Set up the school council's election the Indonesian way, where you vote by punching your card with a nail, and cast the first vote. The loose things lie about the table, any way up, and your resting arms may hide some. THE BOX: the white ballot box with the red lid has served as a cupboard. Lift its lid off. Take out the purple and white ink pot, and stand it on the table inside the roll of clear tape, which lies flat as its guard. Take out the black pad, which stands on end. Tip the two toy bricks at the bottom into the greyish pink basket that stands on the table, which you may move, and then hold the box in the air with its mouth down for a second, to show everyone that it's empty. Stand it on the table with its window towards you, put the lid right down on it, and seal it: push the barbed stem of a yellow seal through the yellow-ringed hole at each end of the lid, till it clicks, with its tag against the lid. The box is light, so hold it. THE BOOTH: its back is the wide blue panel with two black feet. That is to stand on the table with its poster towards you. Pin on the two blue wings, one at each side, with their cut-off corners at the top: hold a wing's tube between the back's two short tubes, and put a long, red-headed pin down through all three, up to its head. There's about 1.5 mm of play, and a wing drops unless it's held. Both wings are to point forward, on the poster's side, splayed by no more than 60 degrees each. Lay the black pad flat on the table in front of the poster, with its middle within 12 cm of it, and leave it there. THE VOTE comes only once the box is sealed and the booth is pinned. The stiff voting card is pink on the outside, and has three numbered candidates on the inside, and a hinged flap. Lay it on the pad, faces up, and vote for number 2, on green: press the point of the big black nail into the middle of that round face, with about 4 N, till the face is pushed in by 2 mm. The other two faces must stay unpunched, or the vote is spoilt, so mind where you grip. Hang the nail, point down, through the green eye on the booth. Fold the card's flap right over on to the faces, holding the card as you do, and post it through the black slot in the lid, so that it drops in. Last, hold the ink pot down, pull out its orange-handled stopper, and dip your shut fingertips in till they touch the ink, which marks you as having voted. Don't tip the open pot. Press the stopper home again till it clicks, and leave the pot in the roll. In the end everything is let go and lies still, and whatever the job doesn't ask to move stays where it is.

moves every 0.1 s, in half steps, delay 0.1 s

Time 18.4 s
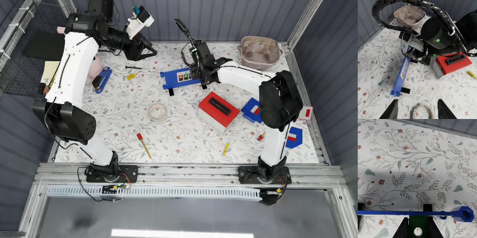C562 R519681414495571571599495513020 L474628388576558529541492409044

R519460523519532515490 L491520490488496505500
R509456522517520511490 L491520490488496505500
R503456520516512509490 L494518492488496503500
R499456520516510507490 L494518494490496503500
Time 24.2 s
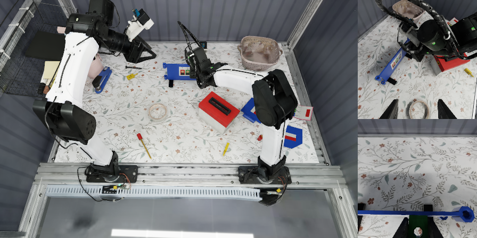C562 R521683418504563577600501494020 L473630387575561527542488410044

R502510496
R502510496
R502510496
R502510496496500498527
R502510496496500498527
R501504488496500498522
R503496480
R502478460
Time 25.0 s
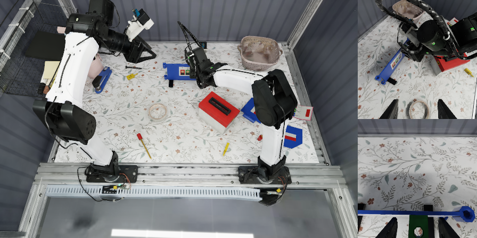C562 R521684418504563577600501494045 L473630387575561527542488410044

R501458444
R503444440
R507434446
R524438453496506498500
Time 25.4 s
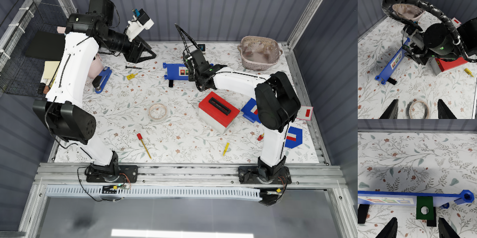C562 R519681412503564577600501496045 L473630387575561527542488410044

R536448452490508497500
R575450436476518499500
R604440423468526506500
R630442415460534510500
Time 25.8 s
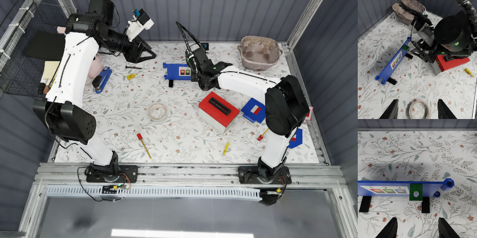C562 R523676405505569573600500492045 L473630387575561527542488410044

R646456412455538514500
R647480398447540517534
R640500383441540519534
R621502366441542521517
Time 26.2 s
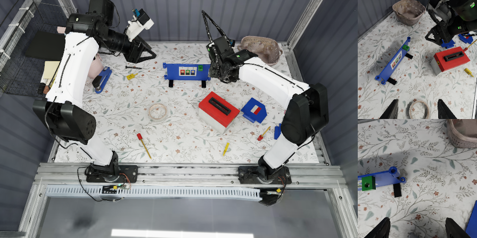C562 R545670396513581557596504472070 L473630387575561527542488410044

R605500354445542523500
R587512353449542523500
R581530356449540523500
R572568374451536519500
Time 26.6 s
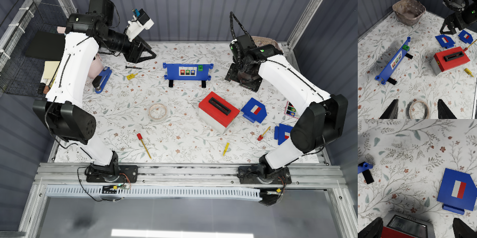C562 R561671382513593535586507450079 L473630387575561527542488410044

R561592395457532516500
R542610414467524516500
R531612432477518515500
R518582455489512513500
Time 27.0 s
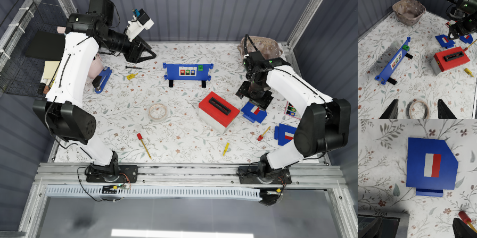C562 R572689367512599512576499435079 L473630387575561527542488410044

R511552473497510510500
R501518488502504508500
R499502490
R499494488
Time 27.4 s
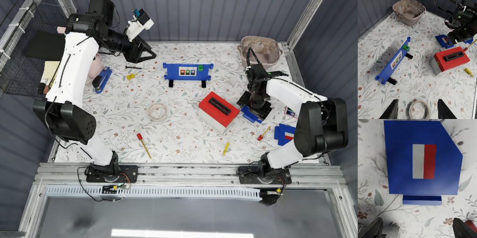C562 R574699364509599510573501432079 L473630387575561527542488410044

R501492482
R503492478494502502500
R503492476494502502500
R503492474492502502500
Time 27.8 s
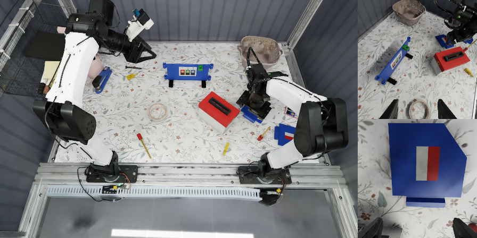C562 R574699365508599512573502432079 L473630387575561527542488410044

R503492474492502500500
R503492474492502500500
R505492474492502500500
R505492474492502500500
R505492474492500500500
R505492474492500500500
R505492474492500500500
R503492474492500500500
R505492474492500500500
R503492478494500500500
R503492478494500500500
R503494476492502500500
R503494476492500500500
R503494476492500500500
R503494478492500500500
R503494476492500500500
R503494476492500500500
R503494476492500500500
R503496476492500500500
R503498478492500500500
